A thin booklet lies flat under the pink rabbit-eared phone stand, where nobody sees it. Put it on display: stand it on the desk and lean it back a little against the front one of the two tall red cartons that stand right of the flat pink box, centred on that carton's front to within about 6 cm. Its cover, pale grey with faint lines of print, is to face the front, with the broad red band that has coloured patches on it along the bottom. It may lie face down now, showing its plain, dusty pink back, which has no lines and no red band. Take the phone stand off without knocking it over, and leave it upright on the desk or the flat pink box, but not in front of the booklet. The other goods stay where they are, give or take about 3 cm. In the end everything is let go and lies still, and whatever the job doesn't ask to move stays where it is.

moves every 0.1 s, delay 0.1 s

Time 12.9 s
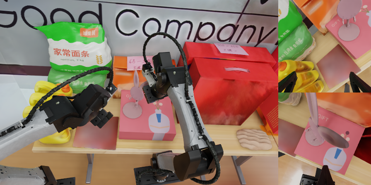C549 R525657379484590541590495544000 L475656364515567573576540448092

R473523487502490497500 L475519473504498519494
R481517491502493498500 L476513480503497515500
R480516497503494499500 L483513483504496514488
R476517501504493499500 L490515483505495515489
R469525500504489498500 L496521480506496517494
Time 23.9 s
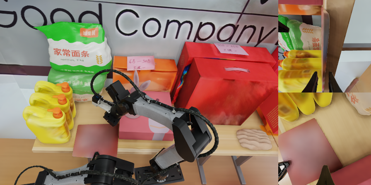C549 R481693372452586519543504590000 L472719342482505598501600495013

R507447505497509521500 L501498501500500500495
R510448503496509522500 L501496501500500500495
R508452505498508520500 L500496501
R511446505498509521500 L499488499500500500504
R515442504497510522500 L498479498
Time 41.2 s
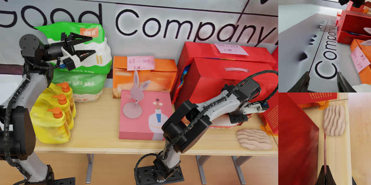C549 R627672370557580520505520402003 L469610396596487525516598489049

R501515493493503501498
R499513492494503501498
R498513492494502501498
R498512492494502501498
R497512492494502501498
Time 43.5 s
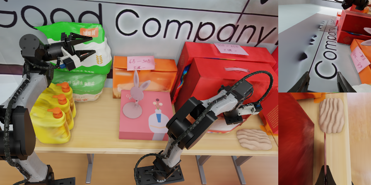C549 R626681372554583511504511401003 L469610396596487525516598489049

R507500501502502496524
R506500500501502497524
R505499500501502498517
R504498500
R504498500
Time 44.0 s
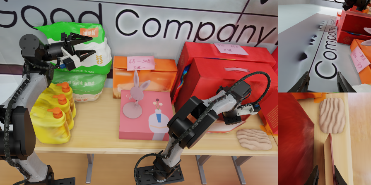C549 R627683372556583510503510401026 L469610396596487525516598489049

R504498500
R503499503504501499500
R503499505507501499500
R501500511513500500500
R499500516518499501500
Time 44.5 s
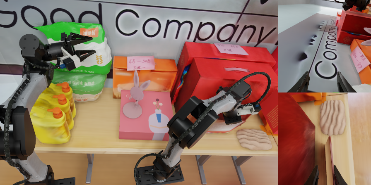C549 R628683373557581512502513401026 L469610396596487525516598489049

R498497521521499501500
R498495522521499501500
R498491521518499501500
R499486519516499500500
R500478514513499499500
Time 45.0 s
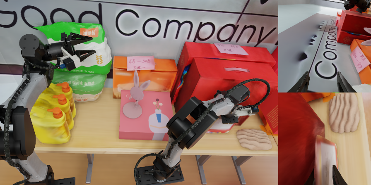C549 R628685379556579526501531405026 L469610396596487525516598489049

R499474509509499499500
R499465501507499499505
R500456495506498498505
R499447481505498498516
R498445468503498499514
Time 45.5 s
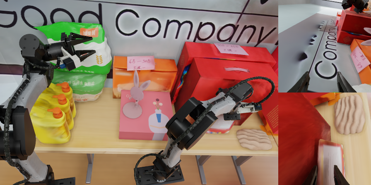C549 R629678381556576531500538407034 L469610396596487525516598489049

R496453468502497500513
R493463474501496501506
R490480487500495502500
R490490494500495502500
R491492499500495501500
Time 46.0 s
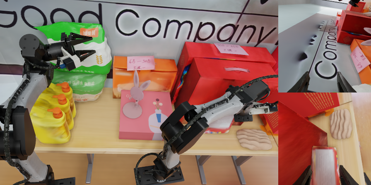C549 R630665370558575531498539408050 L469610396596487525516598489049

R493490499501496500500
R495489500501496499500
R496488500502496499500
R497488500502497498500
R498490500
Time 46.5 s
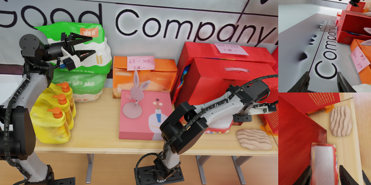C549 R628664370556577533500539408050 L469610396596487525516598489049

R499495500
hold
hold
hold
hold
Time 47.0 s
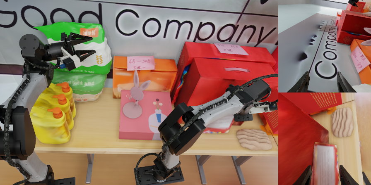C549 R628662370556575535503540408050 L469610396596487525516598489049

hold
hold
hold
hold
hold
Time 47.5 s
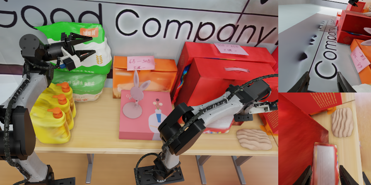C549 R628662370556575535502540408050 L469610396596487525516598489049

hold
hold
hold
hold
hold
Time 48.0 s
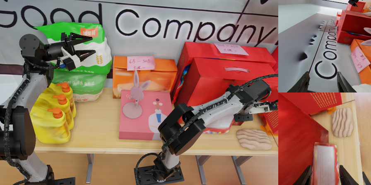C549 R628662370556575535502540408050 L469610396596487525516598489049

done
